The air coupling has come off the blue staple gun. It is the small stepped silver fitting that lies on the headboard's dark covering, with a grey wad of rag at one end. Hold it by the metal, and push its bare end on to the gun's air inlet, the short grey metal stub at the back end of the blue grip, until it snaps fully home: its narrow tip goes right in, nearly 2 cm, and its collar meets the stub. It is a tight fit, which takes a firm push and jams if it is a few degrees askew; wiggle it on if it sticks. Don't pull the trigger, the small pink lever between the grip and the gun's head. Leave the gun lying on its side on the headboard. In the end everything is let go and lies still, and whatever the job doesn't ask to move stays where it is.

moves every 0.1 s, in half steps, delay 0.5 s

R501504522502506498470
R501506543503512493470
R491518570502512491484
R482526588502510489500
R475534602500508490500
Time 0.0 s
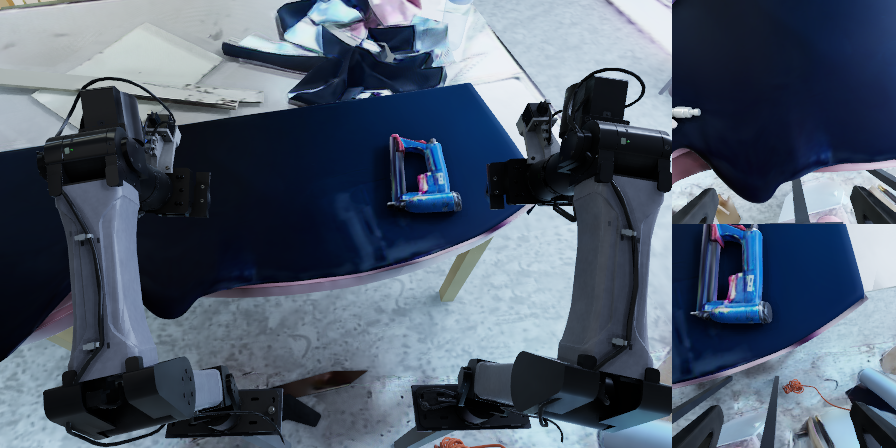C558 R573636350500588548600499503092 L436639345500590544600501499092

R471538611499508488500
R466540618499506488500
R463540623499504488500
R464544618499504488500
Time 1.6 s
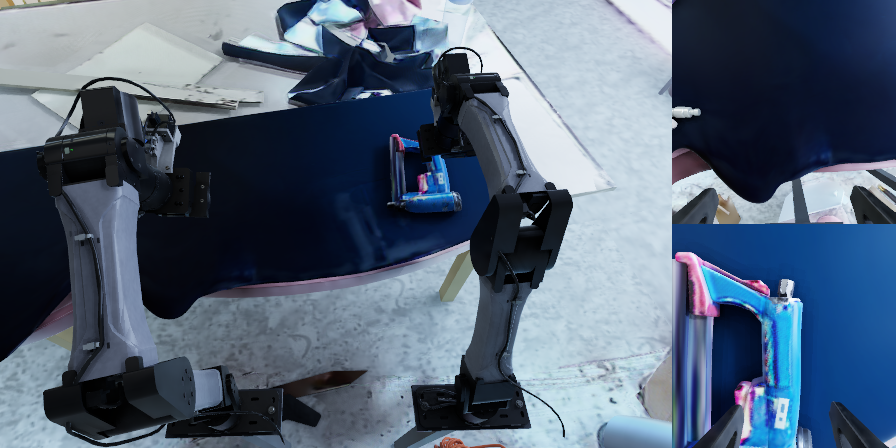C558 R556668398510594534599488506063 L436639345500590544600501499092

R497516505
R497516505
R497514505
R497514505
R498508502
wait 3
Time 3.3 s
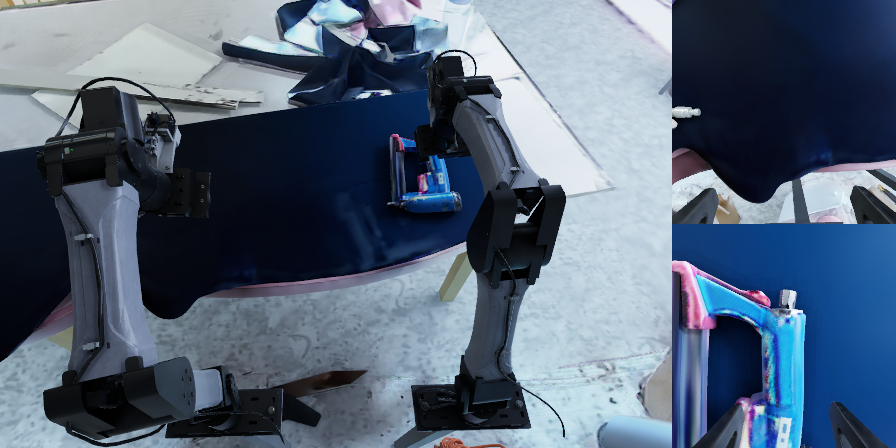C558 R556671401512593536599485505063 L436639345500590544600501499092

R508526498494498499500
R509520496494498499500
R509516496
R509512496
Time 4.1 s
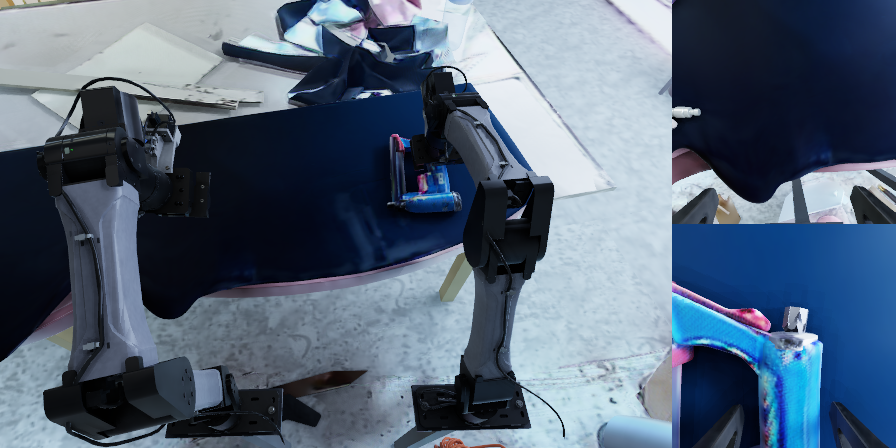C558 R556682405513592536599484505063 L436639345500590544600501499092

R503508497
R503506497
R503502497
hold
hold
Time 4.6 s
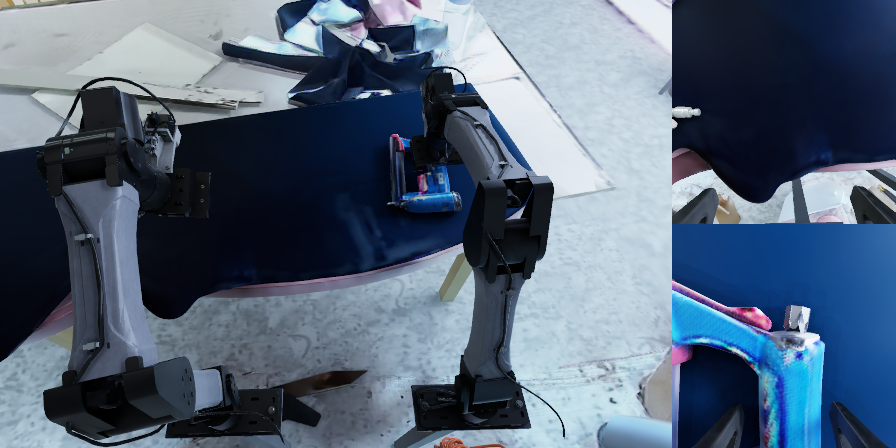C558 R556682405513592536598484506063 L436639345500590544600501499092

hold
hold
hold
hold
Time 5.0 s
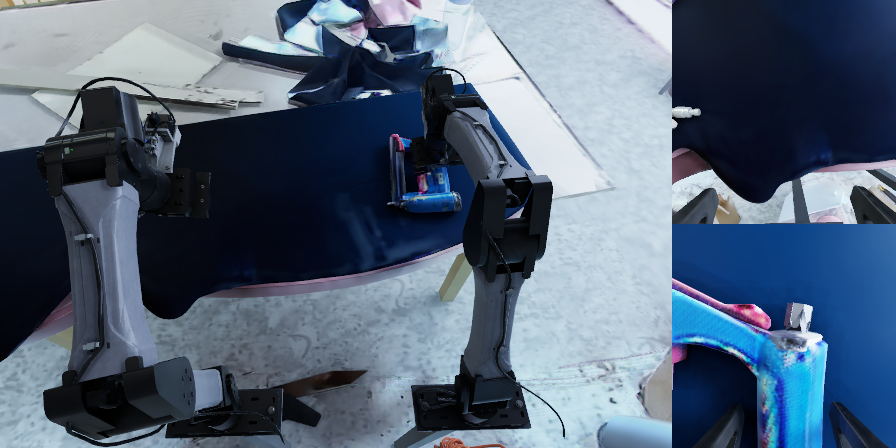C558 R556683405514593535598483506063 L436639345500590544600501499092

hold
R498500498500500500465
R498500498500500500465
R500500498500500500482
R500500498500500500486
R500500498500500500486
R500500498500500500486
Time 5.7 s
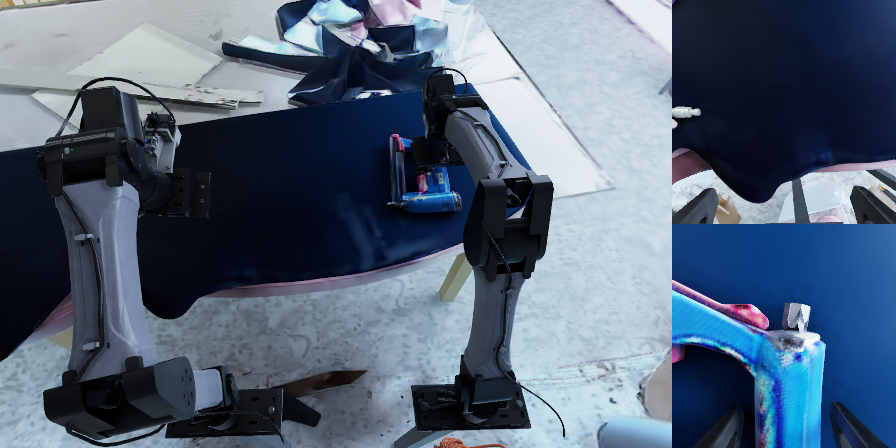C558 R556684405513593535598484506054 L436639345500590544600501499092

R499484494
R500470490498502500490
R499446494502498502490
R497420503509496502490
R488404513515490503490
R483388526523482503490
R471384535531470503490
R461382539536458505490
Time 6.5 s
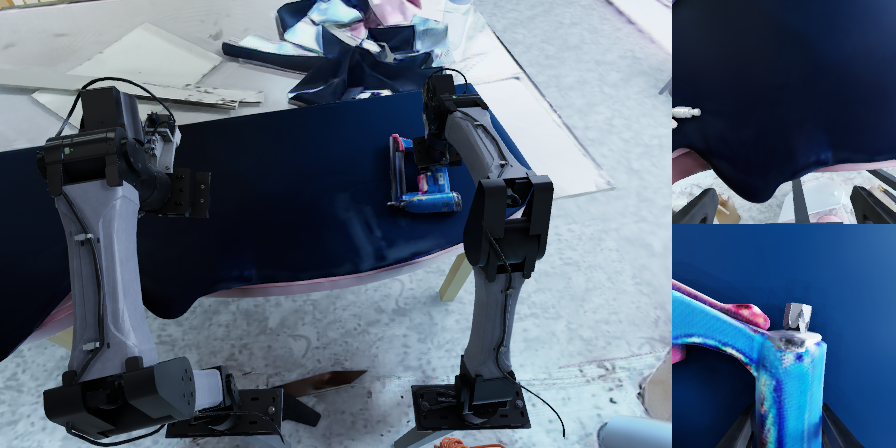C558 R556684404513593534598484506043 L436639345500590544600501499092

R451390529536444505490
R442390525536432505490
R433390511536422505490
R424380500536414506490
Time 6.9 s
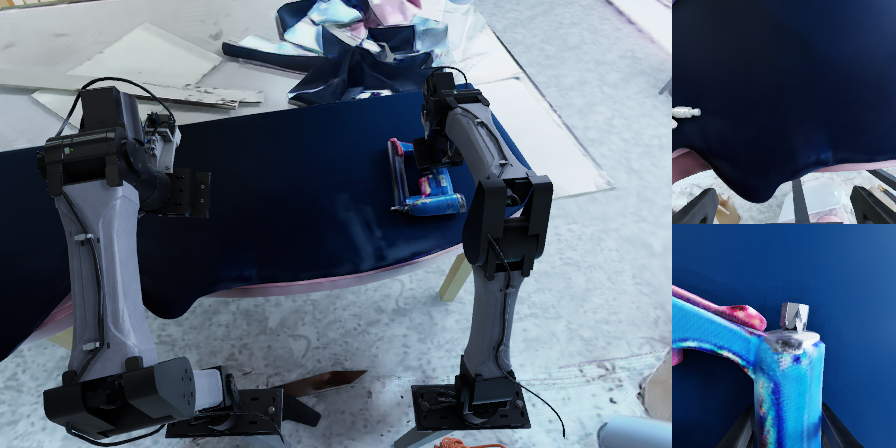C558 R556682402512595530598484512042 L436639345500590544600501499092

R415382486534404507490
R408386481533400509490
R403386478533396511490
R402388474532394514490
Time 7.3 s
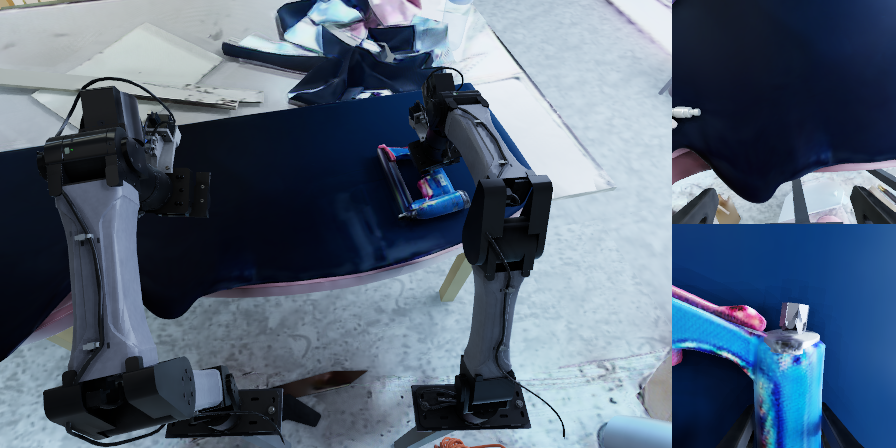C558 R552684402504595530593486534042 L436639345500590544600501499092

R401390470530394516490
R402392464526394517490
R405392467526400517490
R406392473527404519490
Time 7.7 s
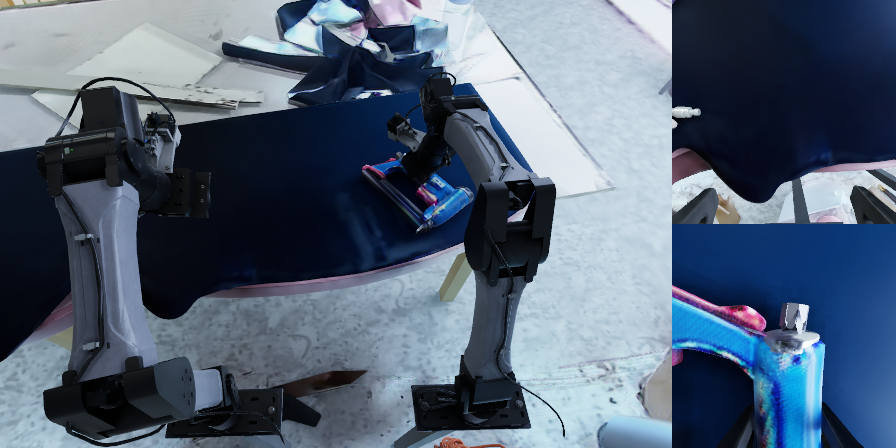C558 R544684397490596526571489569042 L436639345500590544600501499092

R415404484524416517490
R426422488519426514490
R439440493517440511490
R447448493516452509490
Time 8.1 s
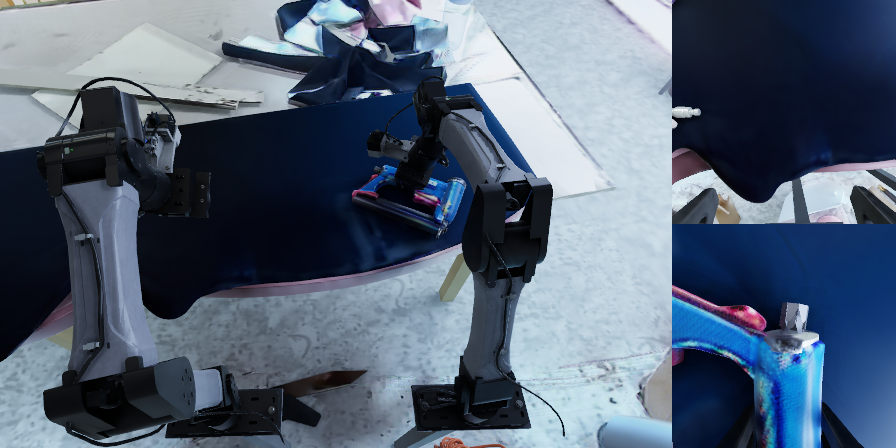C558 R535683391477596517533491594042 L436639345500590544600501499092

R455452502518466508490
R461452510521478510490
R467456515519486510490
R471468517517492511490
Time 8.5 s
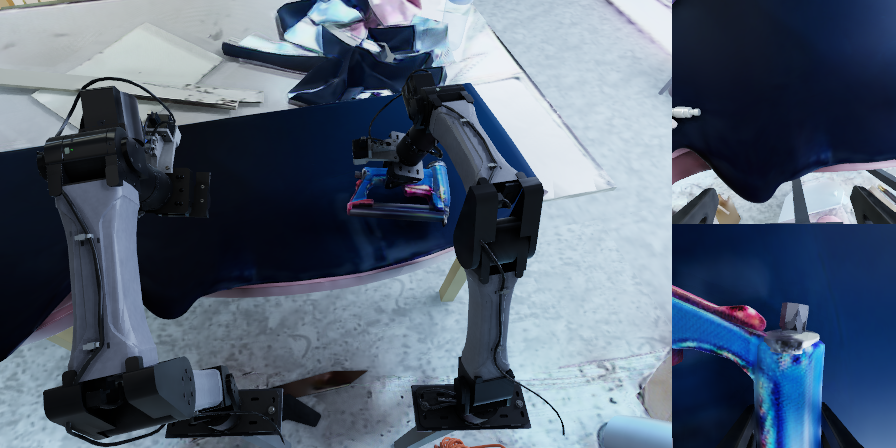C558 R526680389467594510495488599042 L436639345500590544600501499092

R472478512514494509490
R472490510512494510490
R473492508510494510490
R477488505508494510490
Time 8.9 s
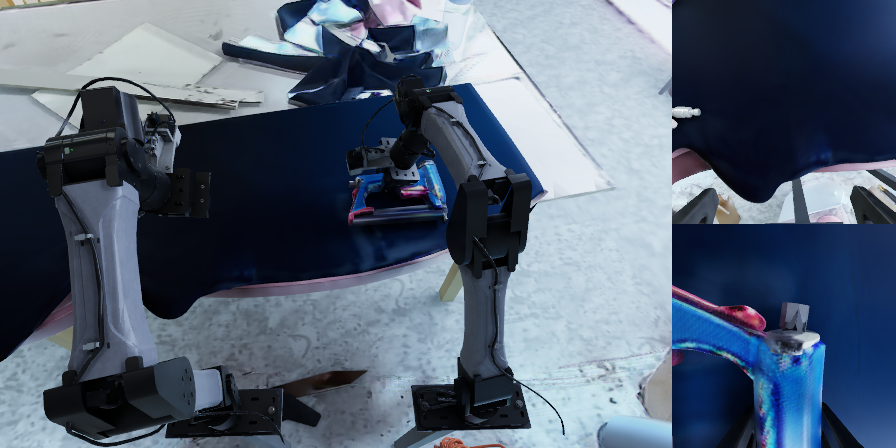C558 R523683388467594505481488598042 L436639345500590544600501499092

R478490503506494509490
R477494499504494509490
R477494499504494509490
R477494499504494509490
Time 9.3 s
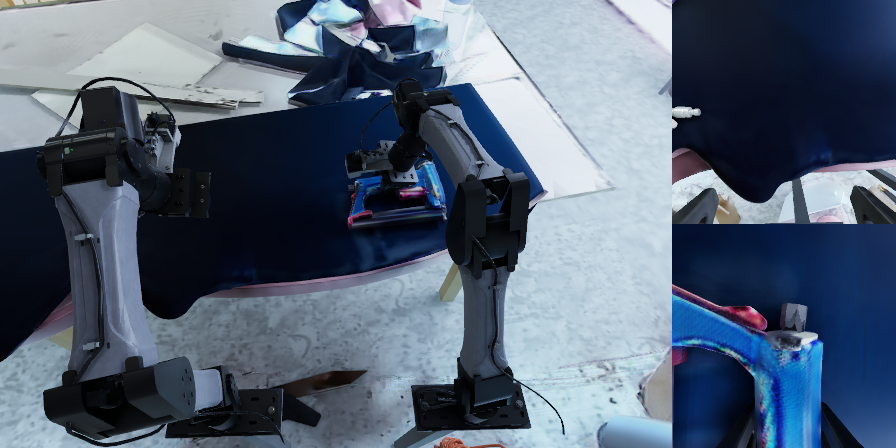C558 R523684388467594505481488597042 L436639345500590544600501499092

R477494499504494507490
R477494499504494507490
R477494499504494507490
R477494499504494507490
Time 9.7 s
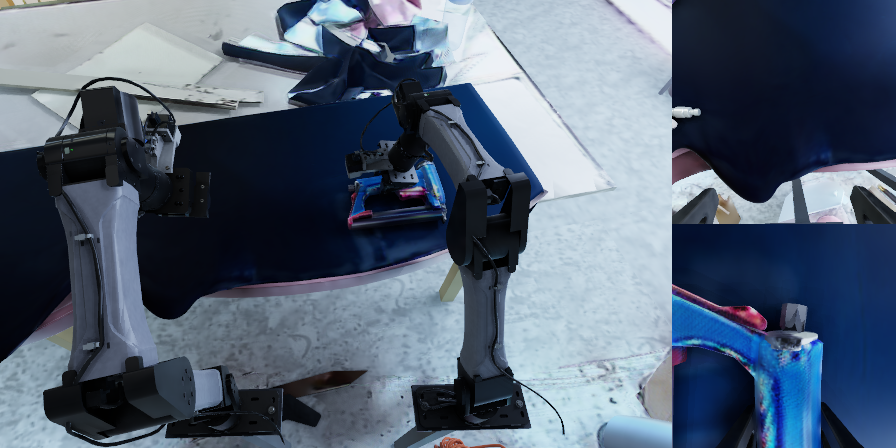C558 R523684388467594505481488597042 L436639345500590544600501499092

R480494500502496508490
R477494499502494508490
R477494499502494508490
R477494499502496508490
R477494499502494508490
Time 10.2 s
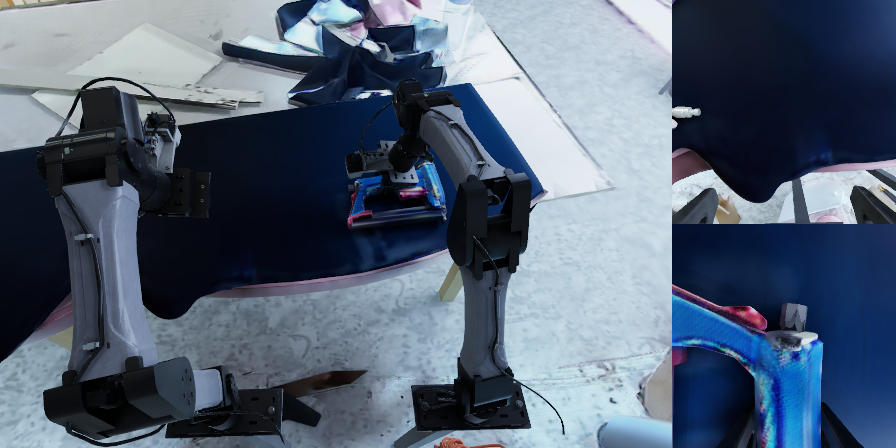C558 R523684388467594506481487597042 L436639345500590544600501499092

R477494499502494508490
R479494498502494508490
R494498499500500502521 L497502505500518502460
R510502500499504494521 L493506508501536504460
R503500495497504497516 L479512509501546506473
R498496492496502499500 L470518511499552506492
R499486486493502497500 L457524511499558506500
R498476482491500496500 L450528513497562507500
R499460478489502496500 L439528513497568507500
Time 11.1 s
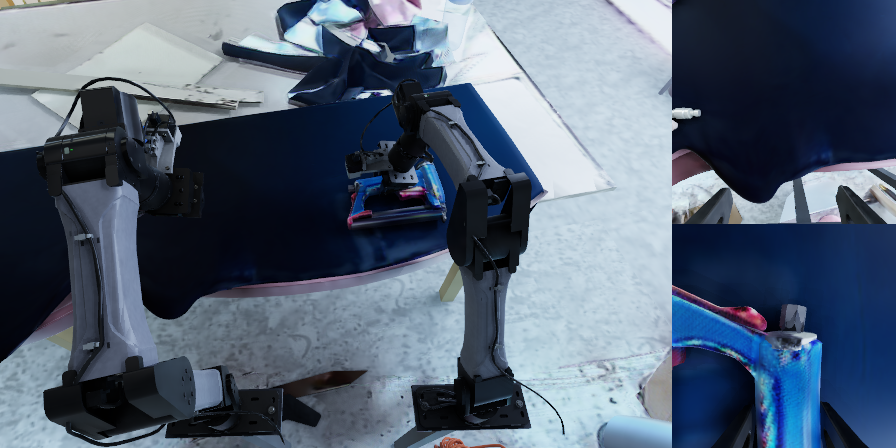C558 R523685388467594506481487597046 L436639345500590544600501498073

R501444477487504497500 L436526514500574508500
R509438486485518499500 L430524515500578510500
R517436492482534502500 L427526514501582512500
R536440505477574509500 L421530515502584518500
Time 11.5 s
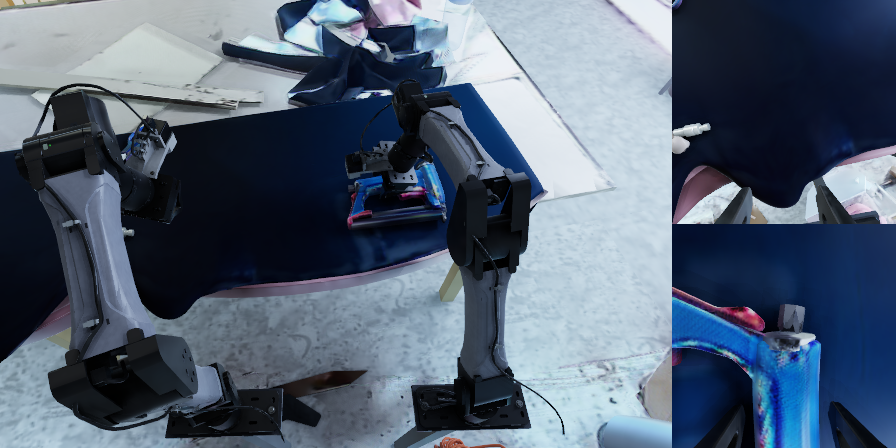C558 R523685388466594506481487597061 L427644346506591541597504477045

R555444517473610516500 L415536514503584522500
R578454522465638520500 L419540512501584524500
R594450527465654520500 L423542511499582525500
R596448526468656521500 L430544509496576521500
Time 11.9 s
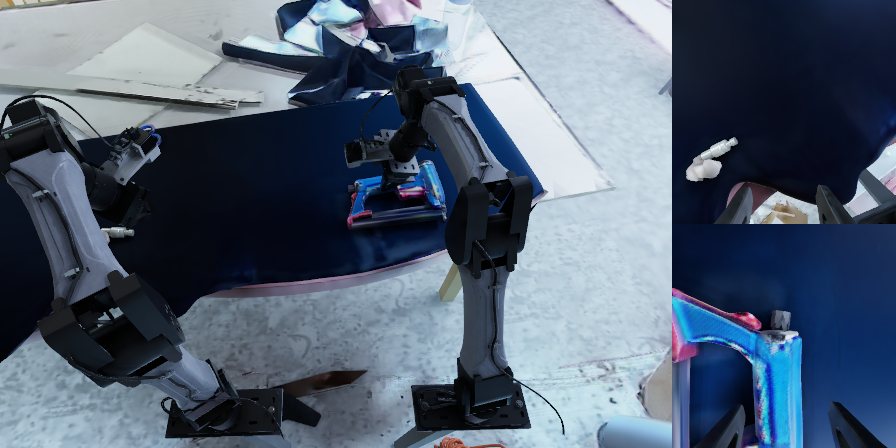C558 R522676389466594508483486597061 L412650350512593536586508450045

R593448525474656520500 L434546508494568520500
R589452522477648517500 L446548506492548512500
R584456519479640515500 L458550503490530502500
R573462515486612511500 L474546502491516496500
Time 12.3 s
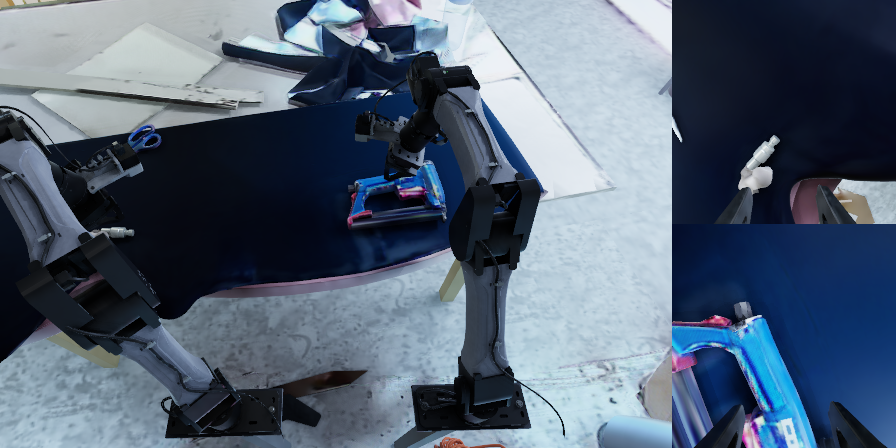C558 R529672393465593512530499595061 L396658354513594531562517423045

R564470513490586508500 L482542504490510492500
R551470507498550502500 L494532499492506492500
R540470506505522497500 L500524498492504492500
R532472505507510494500 L505514493492502492500
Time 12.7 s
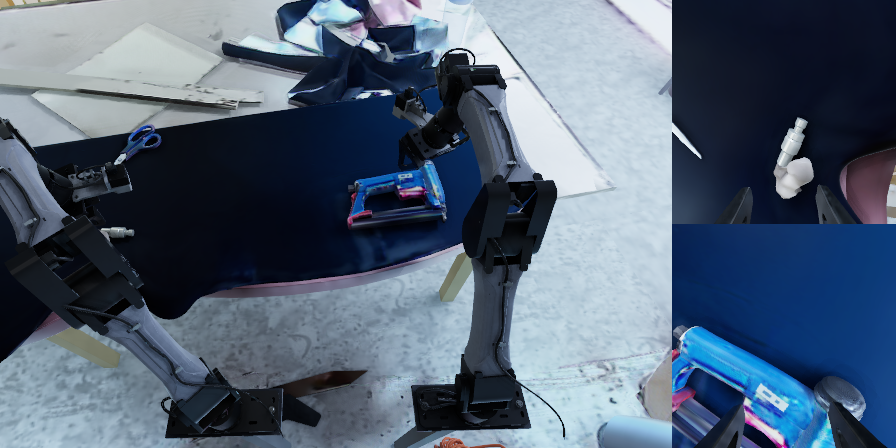C558 R540671396468593517584519551061 L385666358512596526536521409045

R529472504507508494500 L505510493494502493500
R528472504507508494500 L507508492494502493500
R525472503507508494500 L508506490494502493500
R523472503507508494500 L506506490494502493500
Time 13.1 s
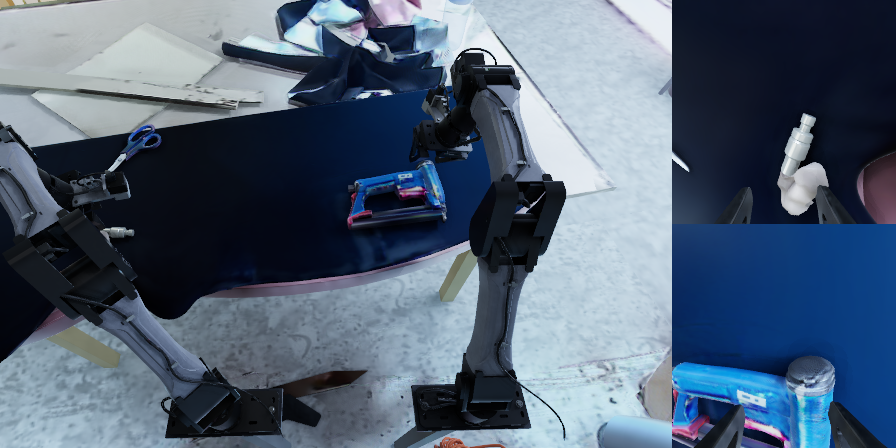C558 R547672398470593520595527516061 L381673360515596523532517407045

R523472503507508494500 L508506490494502493500
R523472503507508494500 L508506490494502493500
R521472504507506494500 L508504490494502493500
R515472503507506494500 L508500490495502495500
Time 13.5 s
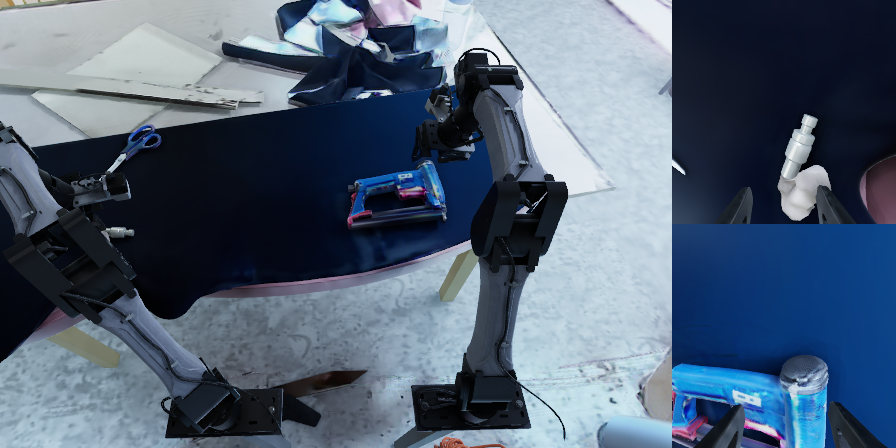C558 R548672398470593520595527515061 L381674360516596522532517407045

R508474500505504497500 L507498492
R501482496 L507498492
R499488496 L503500495
R499494494
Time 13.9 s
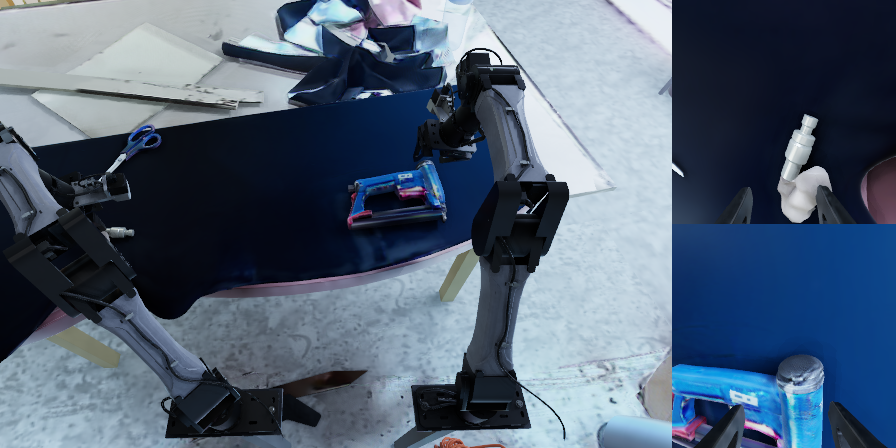C558 R549672398471593521595527514061 L381674360516596522532516407045

R497500497
R497502497
hold
hold
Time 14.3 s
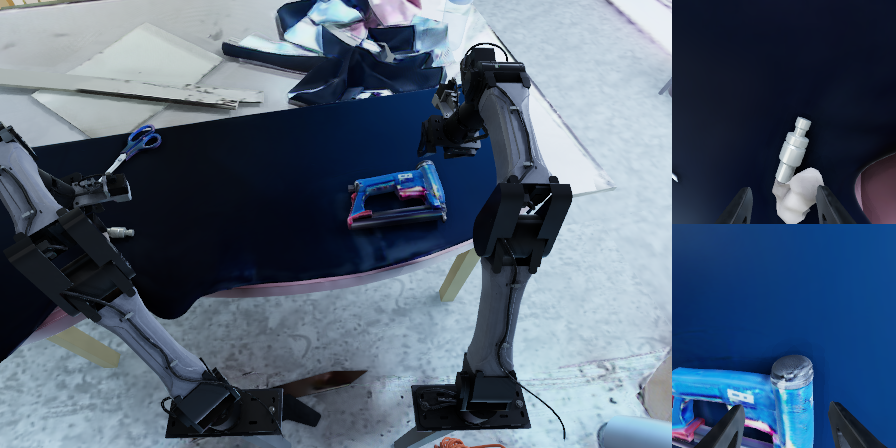C558 R551669399473593524596525513061 L382674359518596520531514406045

hold
hold
R504506509503500497500 L492498512513500505500
R508510519507502492500 L485496524527500511500
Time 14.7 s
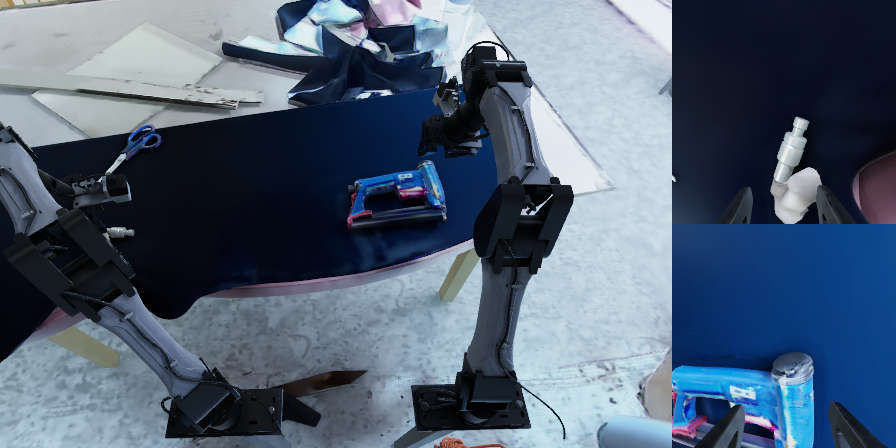C558 R551668399473593524596525512061 L382675359518596520531513406045

R507516523507502492500 L487496525536500515500
R506522525509502494500 L489480525546498523500
R501530524507502496500 L495470524548498524500
R494536522 L497474525548496524500
R491536524 L497490525533496519500
R488536527506500501500 L496506521519496512500
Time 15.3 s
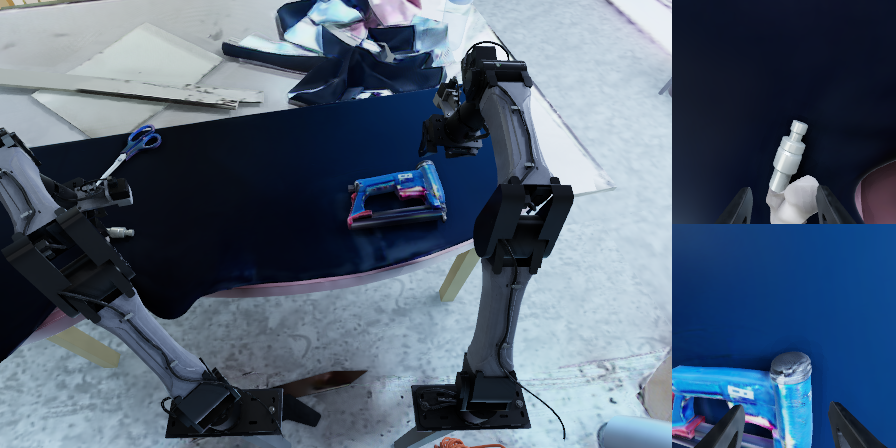C558 R552668399475593525597523512061 L382679358520596520532513406045

R483542524 L494508528515496511500
R480548521 L498508529514498509500
R479548517502498502500 L502508526512498508500
R479542515502496500500 L502504526511498506500
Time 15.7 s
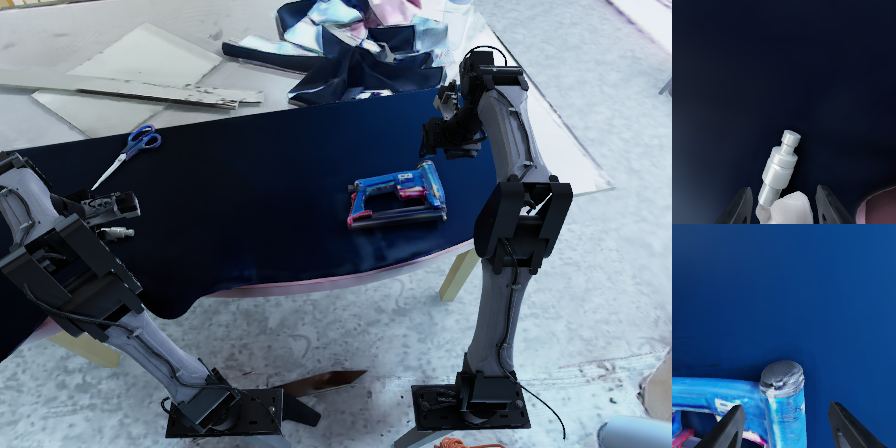C558 R553671401477594526597521511061 L384681356515593532532526409045

R482532512502496500500 L506500525510500506500
R483532508 L509500523509500504500
R486532503498496500500 L512502518507500503500
R486530501 L514504515
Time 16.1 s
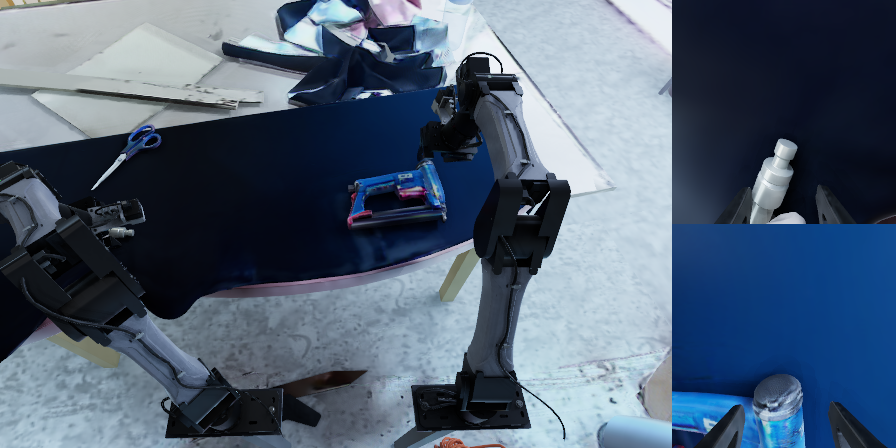C558 R552676402477594527597521510061 L384686357513593534533529410045

R486522503 L514504515
R486522503 L514504515
R487520505 L514504517
R487520505 L514504517
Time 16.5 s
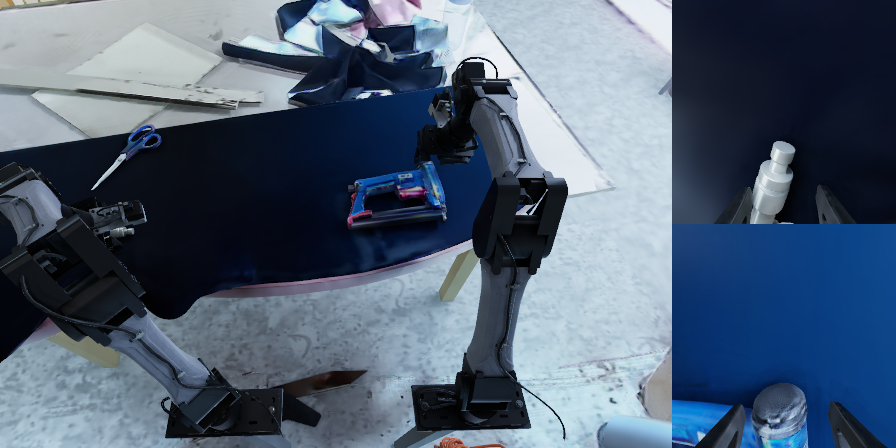C558 R551679403476593527597521510061 L384687357513593535533530410045

R487520505 L512504516
R489518505 L508504510
R493512504 L505504505
R497508505 L505504503
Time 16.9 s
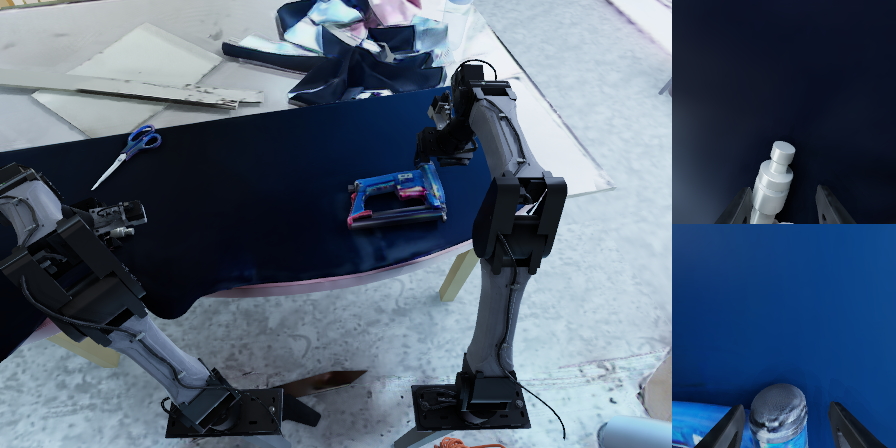C558 R551679403476594526597522510061 L384686357512593536533530411045

R500506502 L505504503
R500506500 L505504503
R502506498 L505504503
R502506498 L504504501
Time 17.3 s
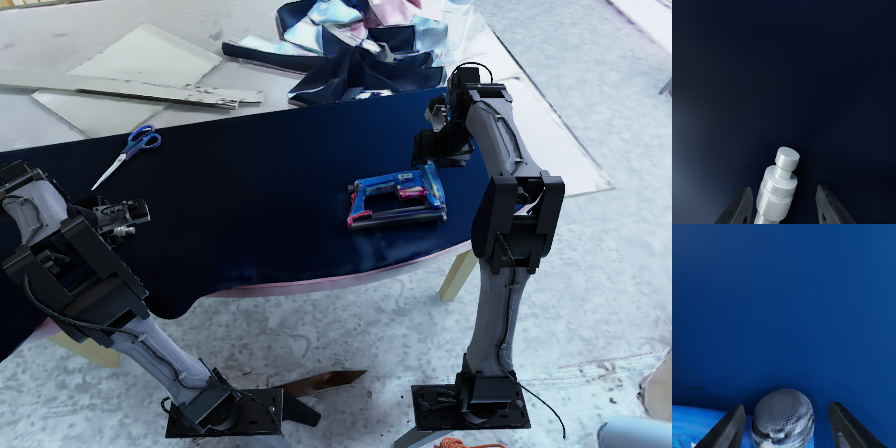C558 R550681403476594526597522511061 L385686359511592537532533411045

R502506498 L504504501
R500506500 L504504499
R500504500 L502504500
R502506500 L502504500
R500504500
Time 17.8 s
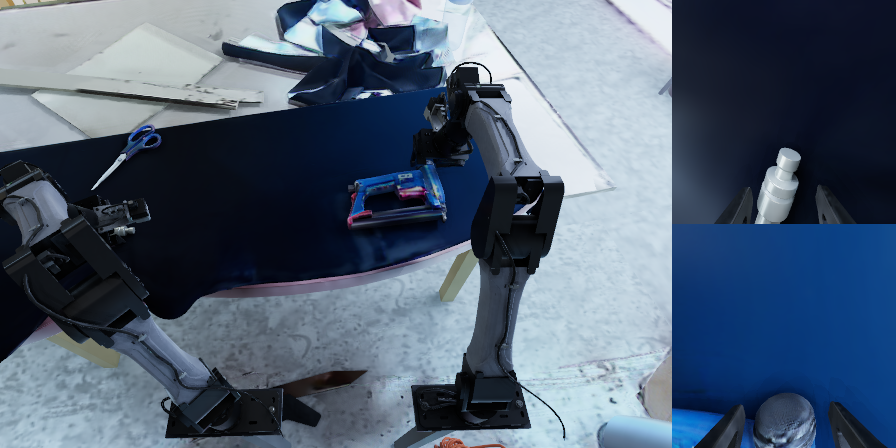C558 R550681403476593527597521512061 L385686359510592538532533411045

R500504500
R500504500
R500504500
R500504500
R500504500
R500504500
R500506500 L505504505
R500510500 L509506512
R500508500 L508506510
R498508500 L508506507
R500506500498500500466 L500506500498500498463
R500506500498500500466 L497506497495500497463
R500506500498500498482 L494502499498500498482
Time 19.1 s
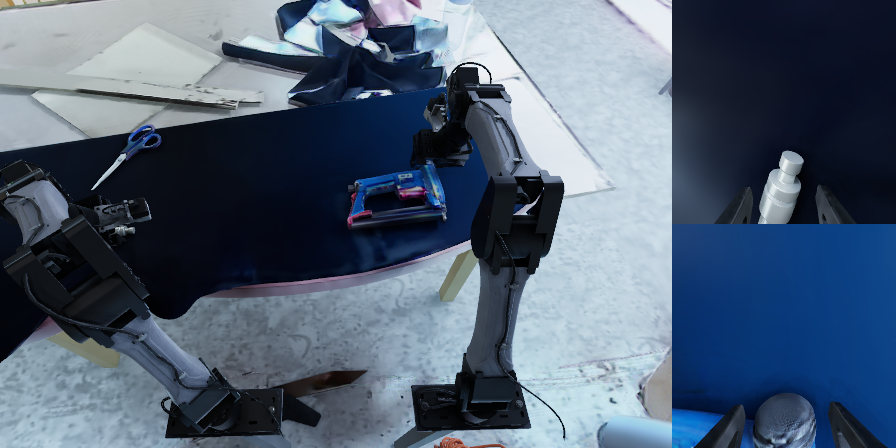C558 R550681403476593527597521512061 L385686360511592539532534412045

R502506502498500498485 L493502497498498498486
R502506502498500498485 L494500499498498498486
R502506502498500498485 L494500499498500498486
R502504502 L493500497
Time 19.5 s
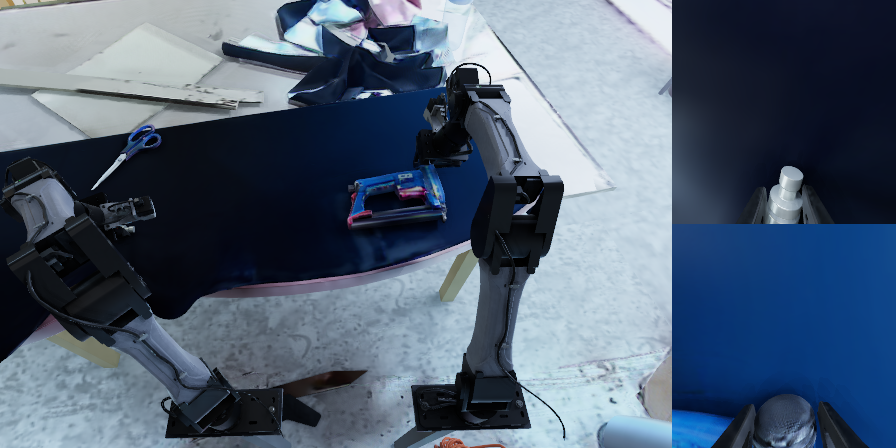C558 R549682403476593526597522512045 L387687361511592539531533411025

R502504502 L495502497
R502504500 L497502495
R502504500 L497500495
R502504500 L497500497
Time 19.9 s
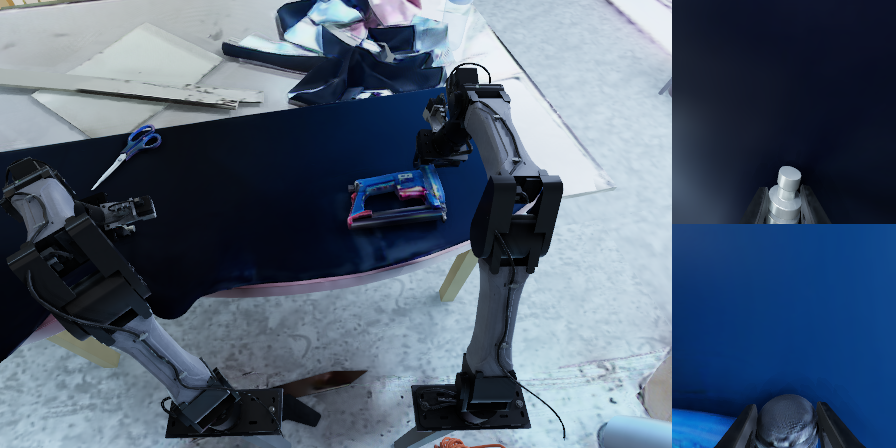C558 R549682403475593526597522512044 L387687362512592538531533411023

R502504500 L499500496
R502504500
R502504500
R502504500
